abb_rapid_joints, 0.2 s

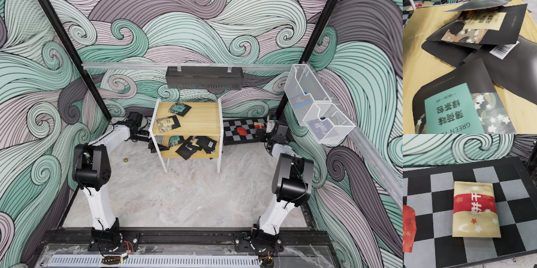R joints -16 105 67 7 -10 -6, 507 -418 138, 85 -6 -52, -7 -100 0, 84. L joints -6 117 92 -45 69 76, 414 105 178, 3 -94 -35, -100 0 -9, 89. Camera -133 -61 873, 65 0 -76, 0 -100 0
T_ROB_R: MoveAbsJ [-16.3,105.5,66.7,6.6,-9.9,-6.0], vmax, fine, tool0;
T_ROB_R: g_MoveTo 84.3;
T_ROB_L: MoveAbsJ [-5.8,116.8,92.2,-45.1,69.2,75.6], vmax, fine, tool0;
T_ROB_L: g_MoveTo 89.4;

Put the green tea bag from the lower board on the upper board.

T_ROB_R: g_MoveTo 84.7;
T_ROB_L: MoveAbsJ [-7.8,119.3,95.0,-45.5,67.3,75.7], vmax, fine, tool0;
T_ROB_L: g_MoveTo 89.6;
